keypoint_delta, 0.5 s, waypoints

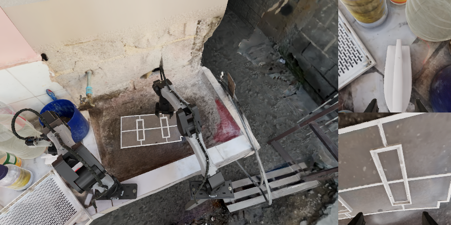R -17 948 551, -1 98 -18, 100 0 -7, 65. L -528 827 298, -56 82 -13, -20 1 98, 43. Camera 965, 1 85 52, 100 -1 0

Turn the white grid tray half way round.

R500502500496500499505500498 L500500500499500504501500495
